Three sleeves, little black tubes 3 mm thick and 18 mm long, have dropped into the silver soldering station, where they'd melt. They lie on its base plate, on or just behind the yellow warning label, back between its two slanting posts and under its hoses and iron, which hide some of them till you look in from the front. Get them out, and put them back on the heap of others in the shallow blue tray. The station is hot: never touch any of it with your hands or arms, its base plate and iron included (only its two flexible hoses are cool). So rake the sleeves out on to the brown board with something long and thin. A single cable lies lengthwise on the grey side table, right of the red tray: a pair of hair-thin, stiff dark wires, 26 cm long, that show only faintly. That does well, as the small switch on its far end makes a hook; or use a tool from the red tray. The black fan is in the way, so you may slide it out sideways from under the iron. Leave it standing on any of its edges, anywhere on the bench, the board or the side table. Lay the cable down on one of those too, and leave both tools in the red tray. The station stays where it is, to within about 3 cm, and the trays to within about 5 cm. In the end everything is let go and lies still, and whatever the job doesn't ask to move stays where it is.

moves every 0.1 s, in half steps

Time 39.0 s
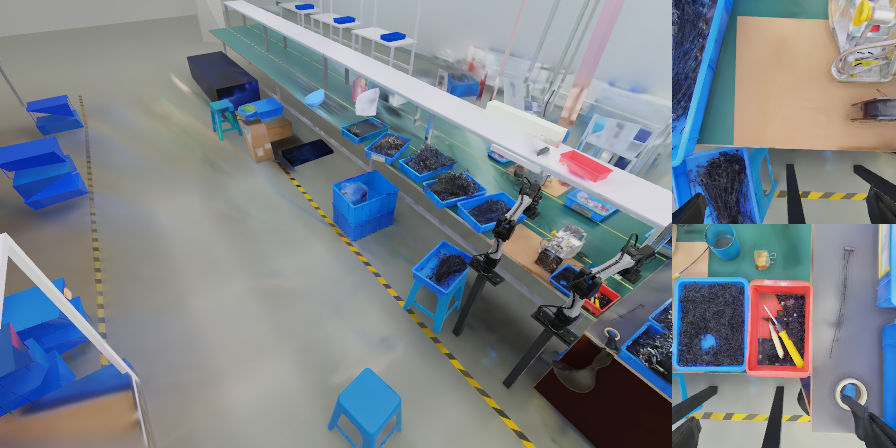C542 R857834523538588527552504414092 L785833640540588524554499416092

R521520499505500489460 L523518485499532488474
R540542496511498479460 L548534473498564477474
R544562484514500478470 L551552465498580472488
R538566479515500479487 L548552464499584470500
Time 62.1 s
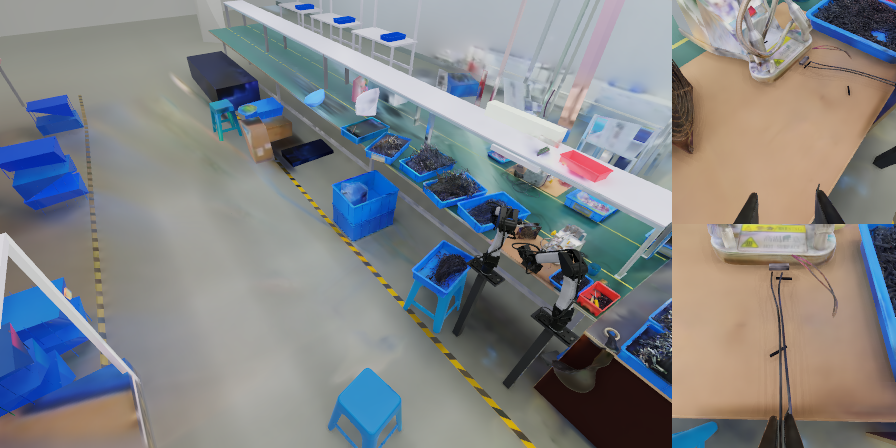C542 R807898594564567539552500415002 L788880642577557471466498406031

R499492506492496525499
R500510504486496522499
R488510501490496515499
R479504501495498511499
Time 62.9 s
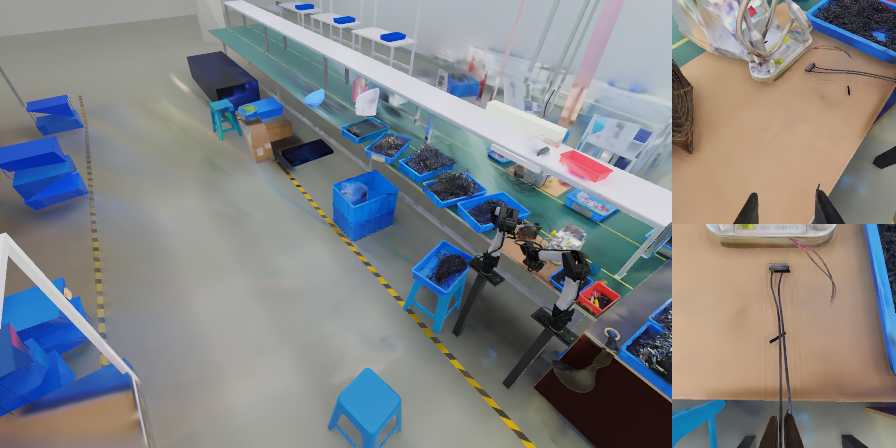C542 R804896592556575535552502414002 L788880642577557471466498406031

R458504450499500502499
R459506452
R456494462503502504499
R451486473504502506499
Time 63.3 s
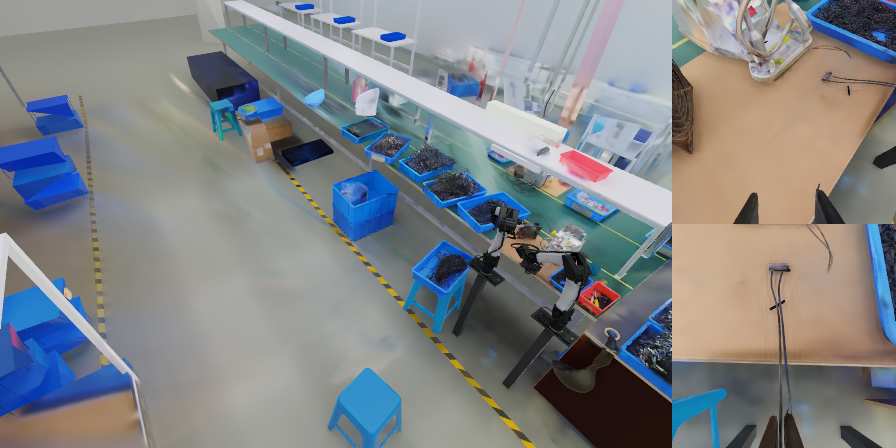C542 R797895587555576536553503415002 L788880642577557471466498406031

R465502471498502499499
R480520468495502493499
R501516476501504480499
R517512480509504469499
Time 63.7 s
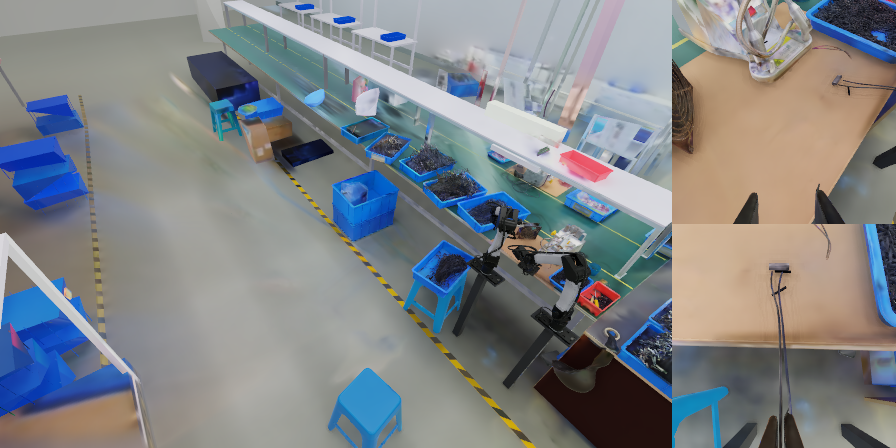C542 R794894585557573538553503415002 L788880642577557471466498406031

R543514508508498462499
R562514536504490462499
R561514549500498469499
R558518545497508476499
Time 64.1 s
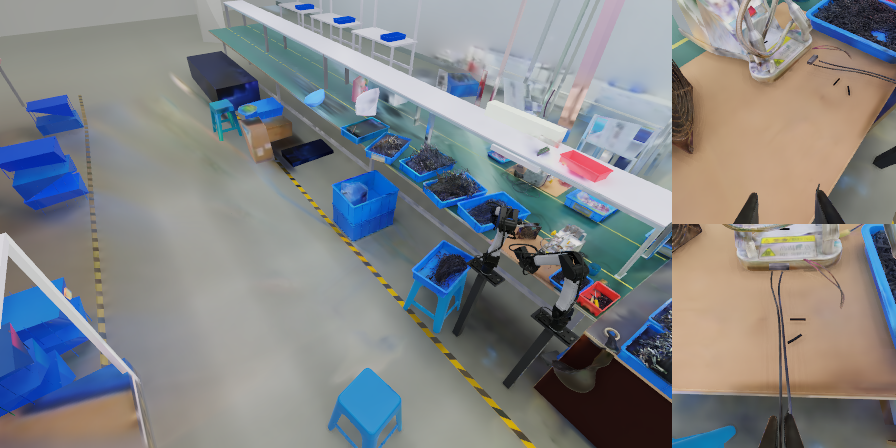C542 R801894594565560546553507415002 L788880642577557471466498406031

R538526535493510483499
R528522530495508488499
R518516514494504490499
R512512504495502493499
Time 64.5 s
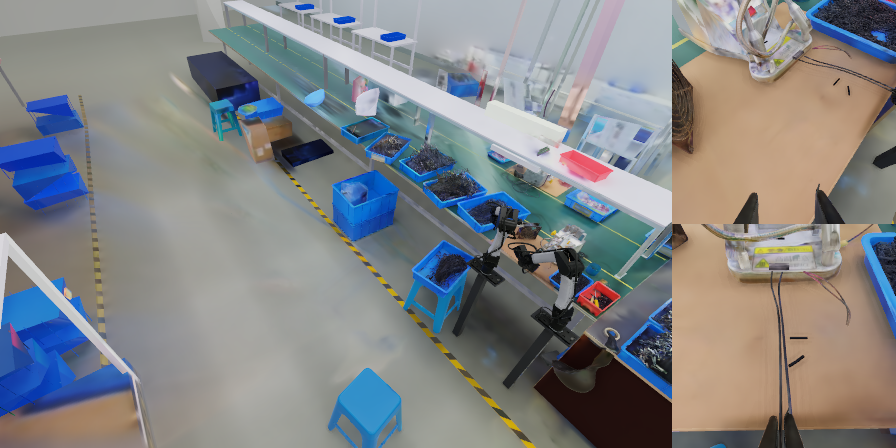C542 R805897598570558542549504413002 L788880642577557471466498406031

R504508500496500496499
R504508502
R502508501
R502508501
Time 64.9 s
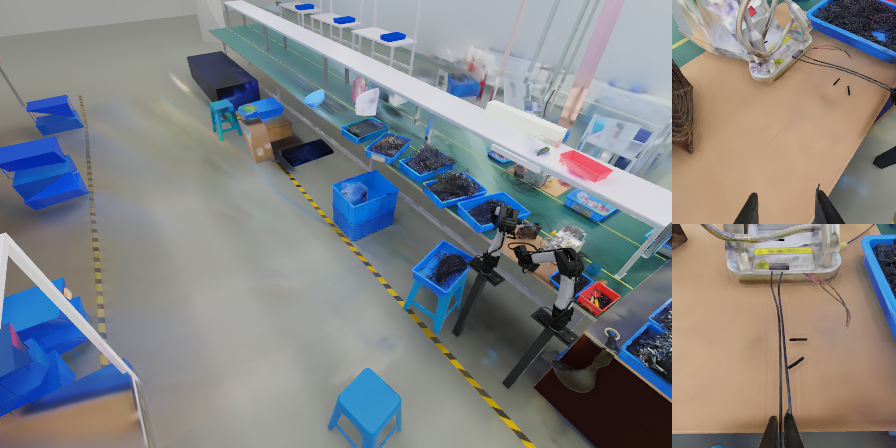C542 R805897598570558542549503413002 L788880642577557471466498406031

R502508501
R501506498
hold
hold
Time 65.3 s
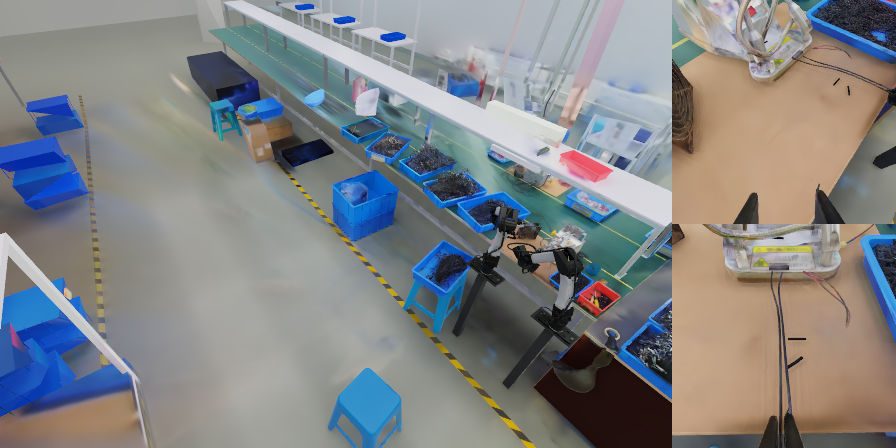C542 R806898598571557541550502413002 L788880642577557471466498406031

hold
R512502513499502497499
R525502526499506497499
R537502537501508498499
R543500540501510498499
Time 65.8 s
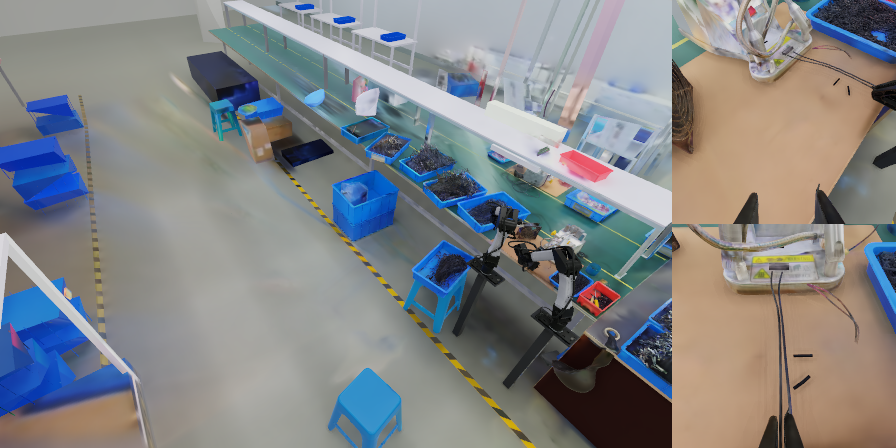C542 R809898602573556539547501412002 L788880642577557471466498406031

R545500540501508498499
R543502540499506497499
R545504536499506497499
R542506537499504497499
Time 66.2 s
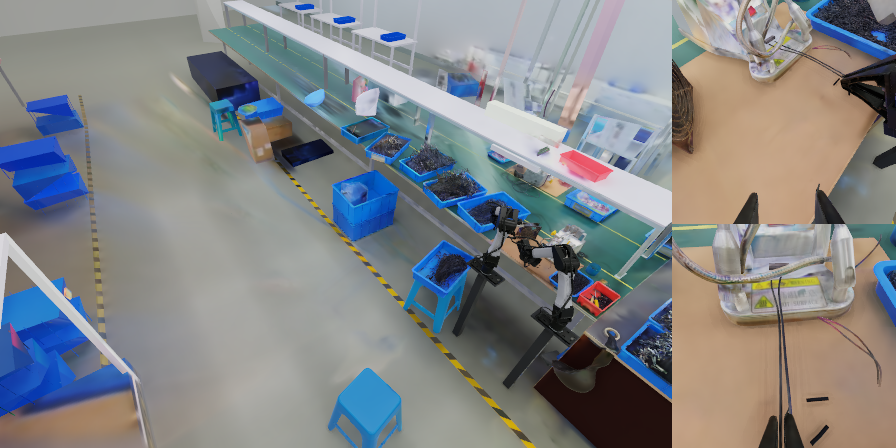C542 R818898610576555536542502409002 L788880642577557471466498406031

R538508535
R535510533497502501499
R515506523500500509499
R497500514503498517499
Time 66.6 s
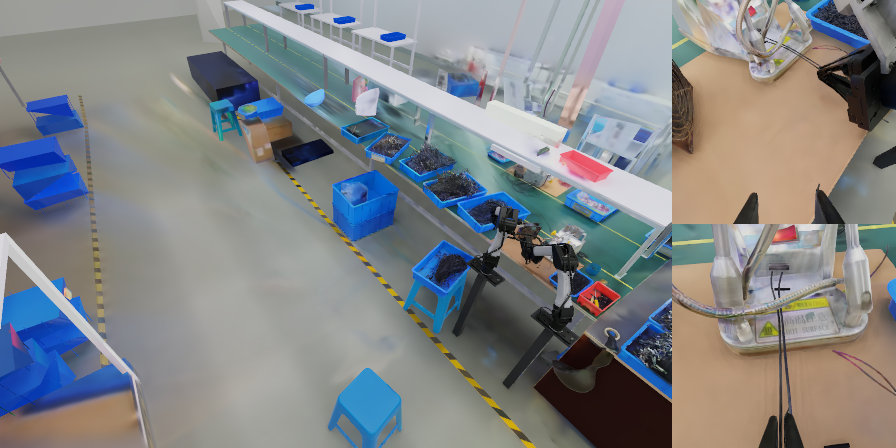C542 R824898615577554534539503408002 L788880642577557471466498406031

R474502503502494519499
R461500498502492519499
R438494476501500521499
R421488453500506522499
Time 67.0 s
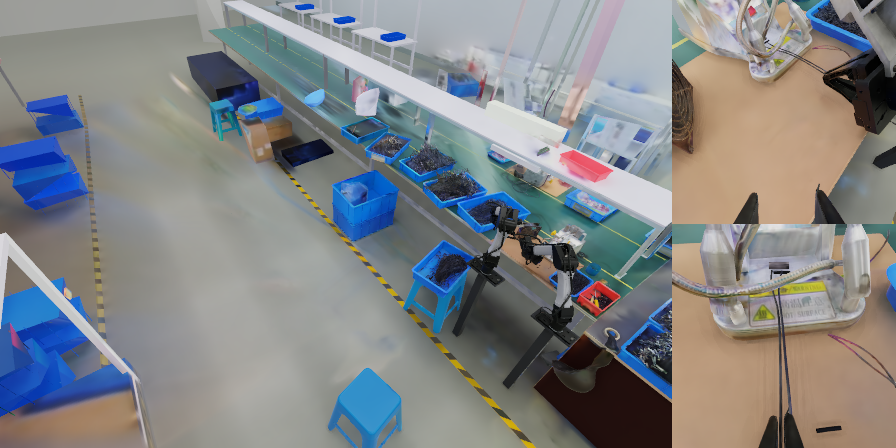C542 R820900611574560531539499408002 L788880642577557471466498406031

R386482433503508524499
R366482423506510528499
R382482422509488522499
R407482426512468517499
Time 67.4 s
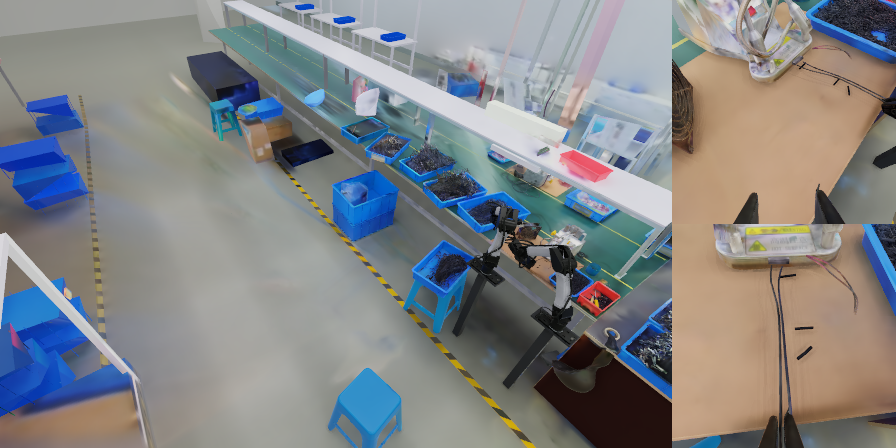C542 R804898601570565529541497409002 L788880642577557471466498406031

R460490424499458515499
R497496427484456514499
R523500464487478507499
R535500497496500500499
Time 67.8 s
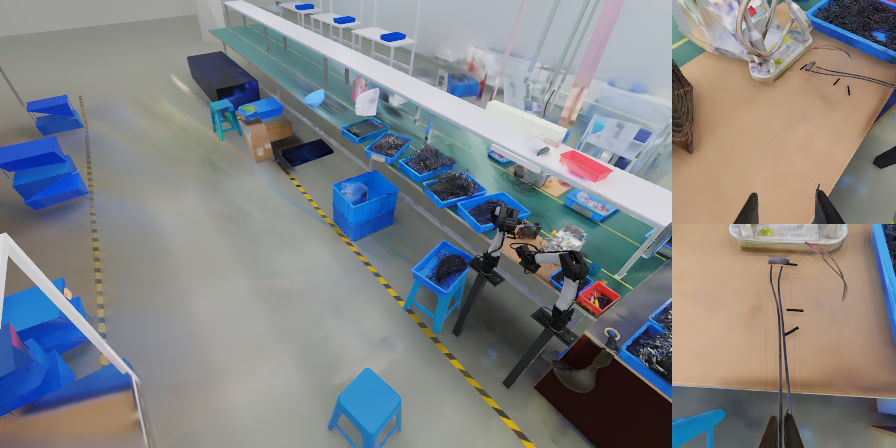C542 R802896593561568542555502416002 L788880642577557471466498406031

R529506514499508497499
R523510521499508497499
R513508513
R508502506
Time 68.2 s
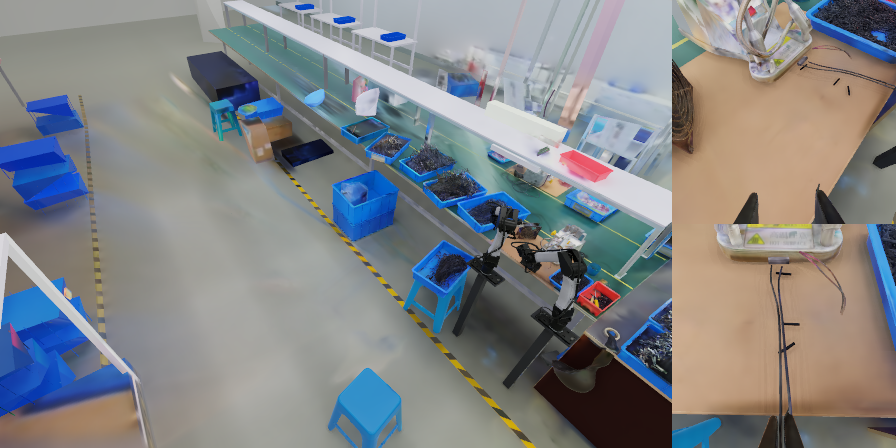C542 R805898595563567539552500414002 L788880642577557471466498406031

R501498503
R501496503
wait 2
R498492504499494515499
R495486506499486529499
R499500502491488531499
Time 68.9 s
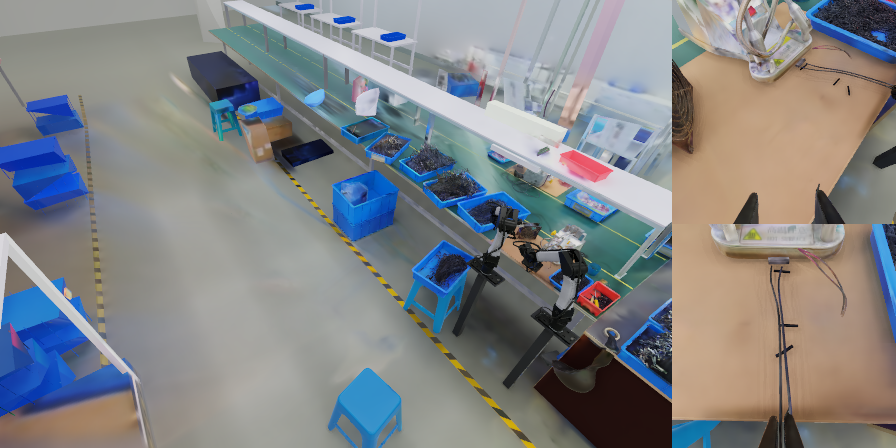C542 R807898596559571538552501415002 L788880642577557471466498406031

R498508499485492530499
R492502498488496523499
R487496498494498521499
R471502478495496518499
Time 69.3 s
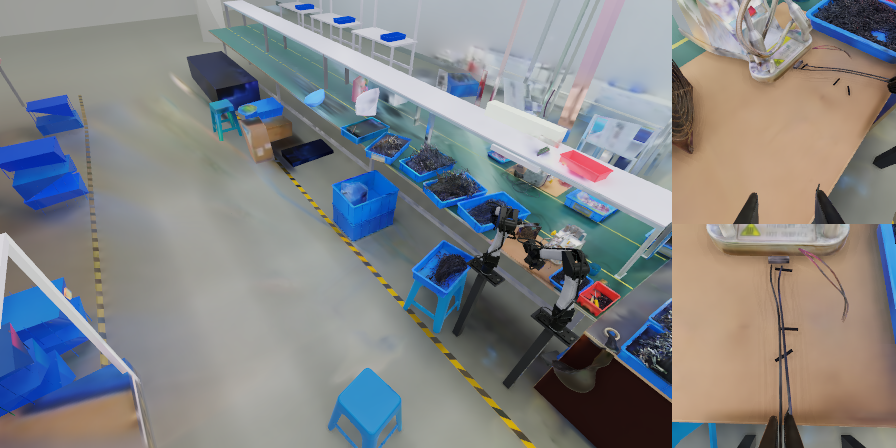C542 R809897596554577535552502415002 L788880642577557471466498406031

R455502464498496517499
R453502451496496512499
R455502443497496505499
R454502445499498506499
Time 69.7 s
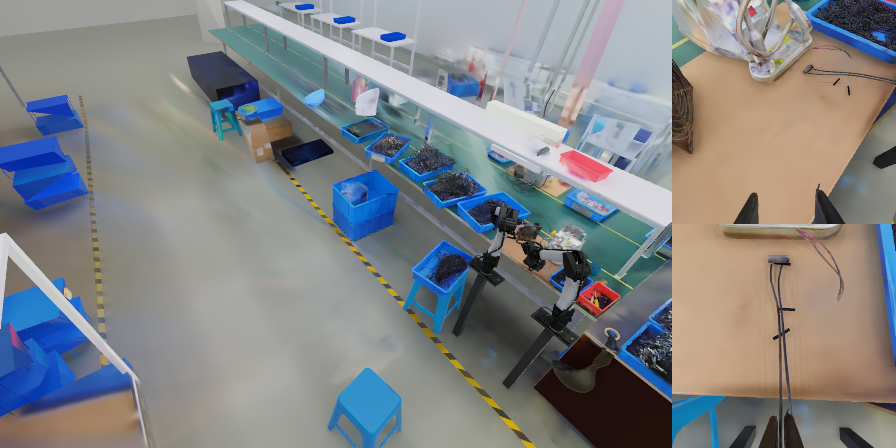C542 R804896592552578535554502416002 L788880642577557471466498406031

R454502445498500508499
R466512456498502504499
R476522463496502500499
R496510473505504487499
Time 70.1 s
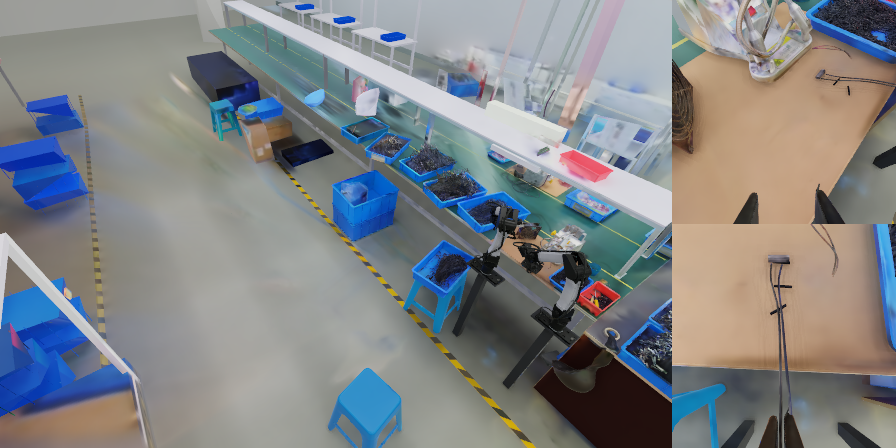C542 R800896589553577535554502416002 L788880642577557471466498406031

R507494481515506474499
R521496490518502473499
R530500493514500476499
R526504484504498484499
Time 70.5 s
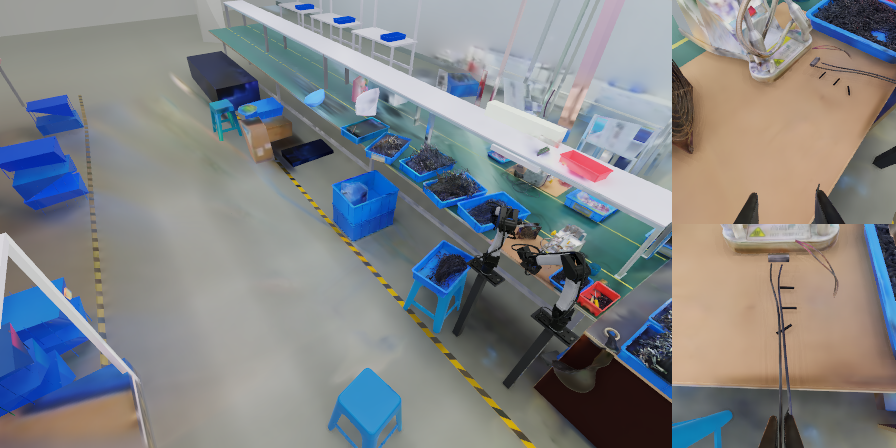C542 R802896591561567544554506416002 L788880642577557471466498406031

R515504479495496488499
R509504478495498493499
R507502481
R505504480
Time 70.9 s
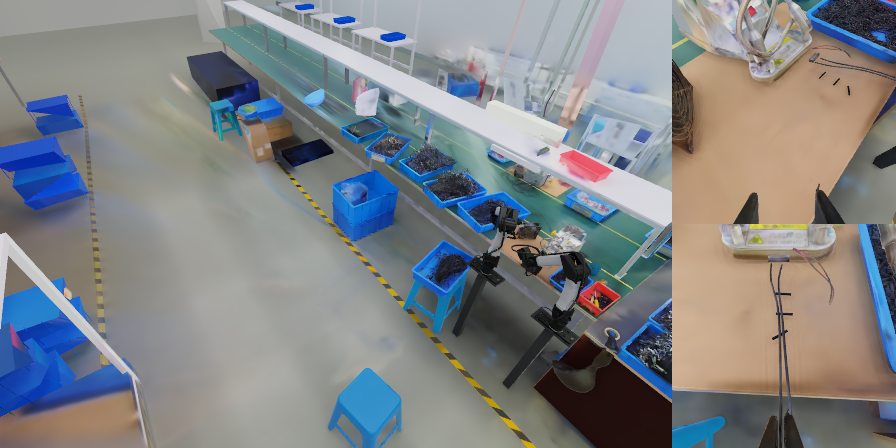C542 R803896590562565544555503416002 L788880642577557471466498406031

R505504482
R502500487
R501494494
R499494497
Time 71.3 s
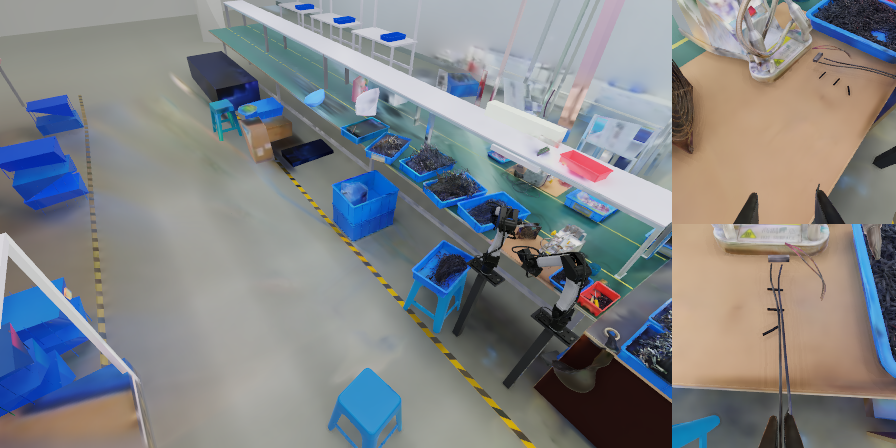C542 R803897588563565543555502416002 L788880642577557471466498406031

R498496499
hold
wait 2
R513492484504488493499
R528484467507476486499
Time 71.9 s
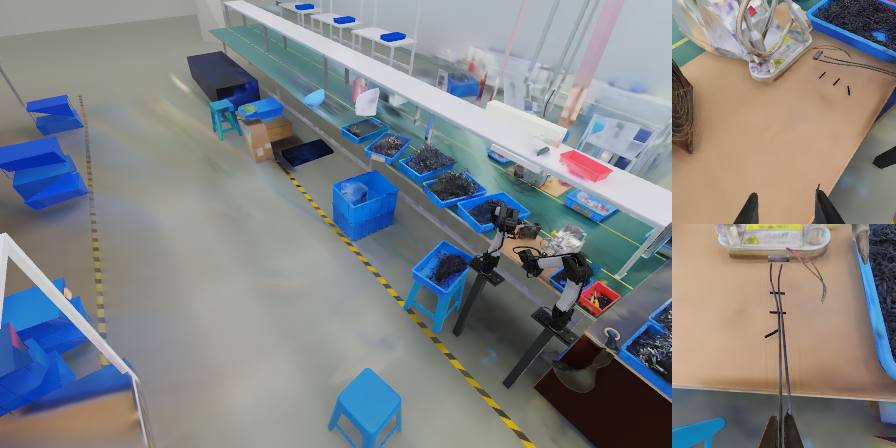C542 R804895587562562548557506418002 L788880642577557471466498406031

R540484448503470481499
R545492442497468479499
R545498433490470484499
R546500427487468491499
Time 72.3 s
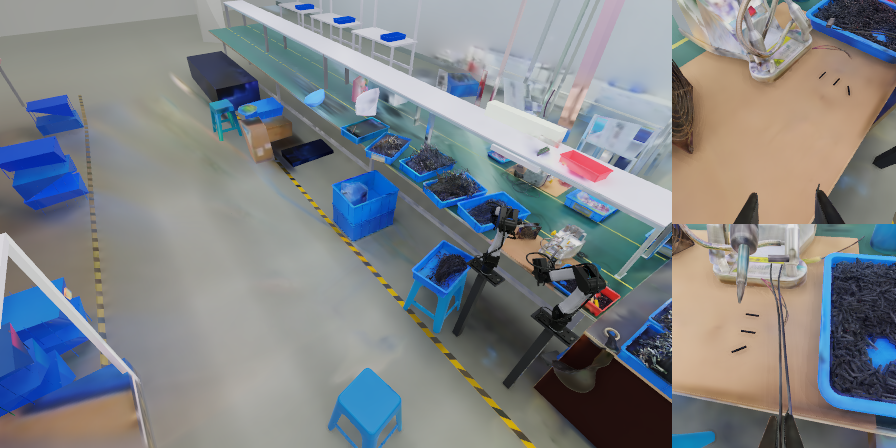C542 R812892578562553558565506424002 L788880642577557471466498406031

R544488430487470498499
R541482436489470504499
R545482442488470505499
R548486446490470506499
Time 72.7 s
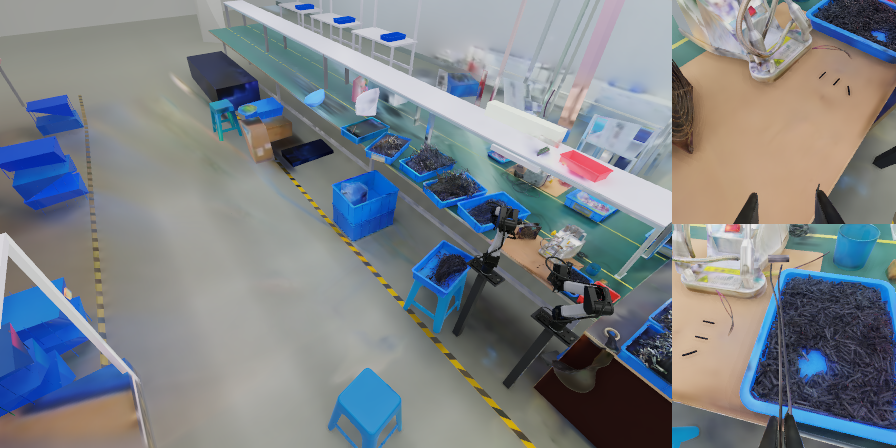C542 R826885562559554560569504428002 L788880642577557471466498406031

R549492453490472506499 L514508482498498499500
R547496461493474505499 L527516464497496496500
R546498467495476506499 L534522441496496496500
R545500469495476506499 L537518427494498495500
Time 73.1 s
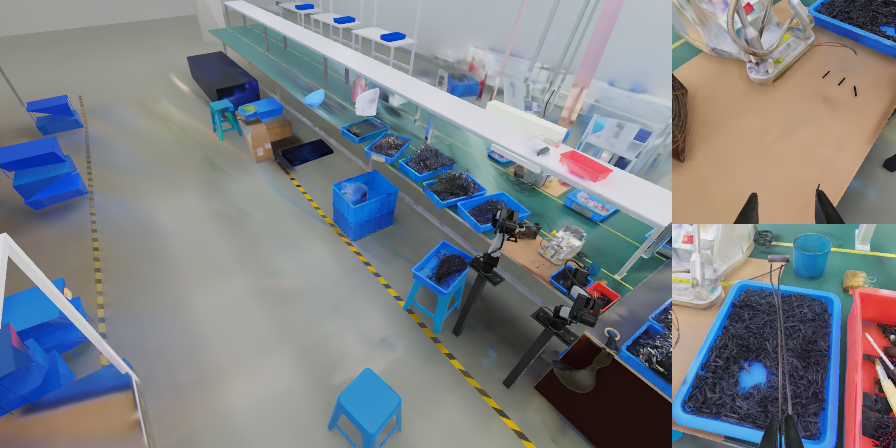C542 R839882552560554559568503427002 L791884639578557474467502406031

R550498472497476505499 L537518422491498495500
R555490476502476505499 L537522422488498496500
R569482474504478502499 L536524424489498499500
R583476473507480499499 L533528427488496501500
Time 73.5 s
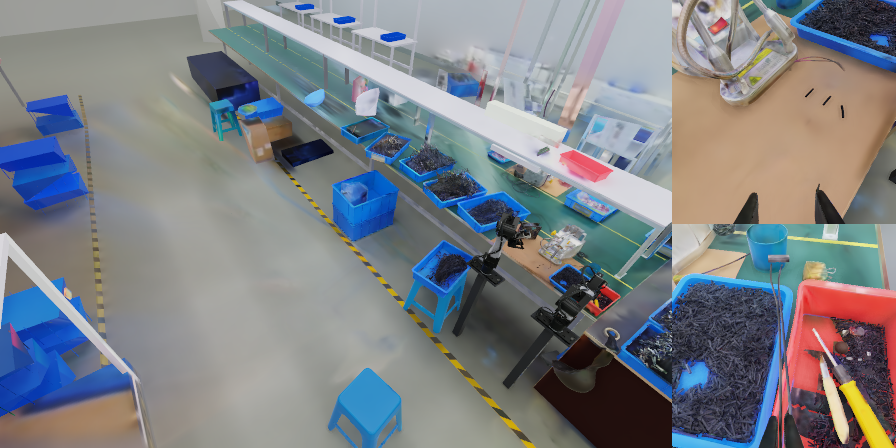C542 R853884539560558555566503425002 L800889627581553474465507407031

R600474461509486496499 L530530432490496502500
R610480450509492496499 L526532435492494503500
R617486442509494496499 L527532438492494503500
R618492439507496495499 L526534439494494504500
